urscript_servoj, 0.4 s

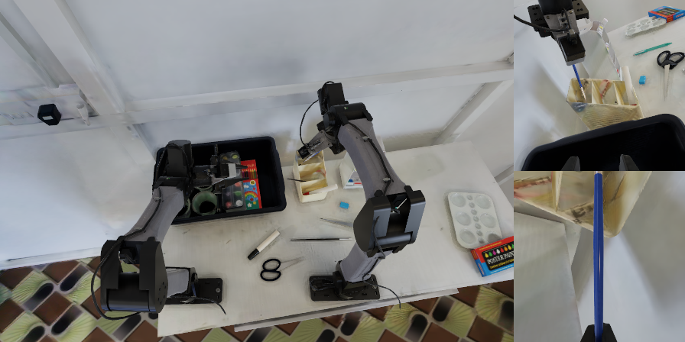R joints 8 98 94 -63 20 -110, 402 -227 206, 39 -29 -87, 86 44 24, 5. L joints -3 77 45 -8 73 63, 287 56 214, 17 -96 -21, -92 -8 -39, 29. Camera -89 15 900, 49 0 -87, -2 -100 -2
servoj([0.1400, 1.7189, 1.6475, -1.1029, 0.3559, -1.9174]) # right
rq_move(242) # right
servoj([-0.0589, 1.3486, 0.7917, -0.1447, 1.2675, 1.0972]) # left
rq_move(174) # left

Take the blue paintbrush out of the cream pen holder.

servoj([0.1380, 1.7769, 1.9551, -1.3886, 0.3531, -1.9224]) # right
rq_move(255) # right
